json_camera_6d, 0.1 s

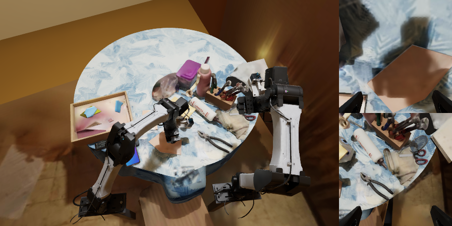R 331 -26 773, -1 10 100, 100 -7 2, 95. L 8 109 975, 4 53 85, 22 82 -53, 94. Camera 942, -2 -54 -84
{"right": {"position": [0.331, -0.026, 0.773], "rotation": [-0.074, -0.993, 0.097, 0.997, -0.072, 0.019], "gripper": 0.095}, "left": {"position": [0.008, 0.109, 0.975], "rotation": [0.974, -0.209, 0.086, 0.223, 0.821, -0.526], "gripper": 0.094}}

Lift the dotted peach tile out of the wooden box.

{"right": {"position": [0.331, -0.026, 0.773], "rotation": [-0.074, -0.993, 0.097, 0.997, -0.072, 0.019], "gripper": 0.095}, "left": {"position": [-0.014, 0.074, 0.971], "rotation": [0.886, -0.428, 0.180, 0.460, 0.756, -0.465], "gripper": 0.095}}
